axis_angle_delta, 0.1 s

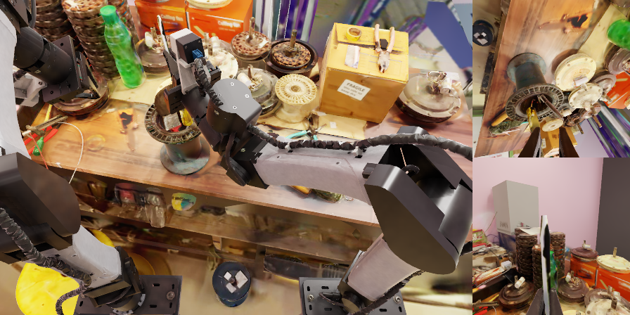R 342 133 336, 80 56 24, 57 -82 2, 7. L 311 284 281, 38 -19 -91, 90 30 31, 18. Camera -102 11 686, 55 0 -84, 1 -100 1

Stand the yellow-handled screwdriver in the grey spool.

right position: -0.2 0.1 -0.8; rotation: 0.81 -0.46 0.35 0.8; gripper: 0.0
left position: 0.0 0.0 0.0; rotation: -0.98 -0.07 -0.20 0.1
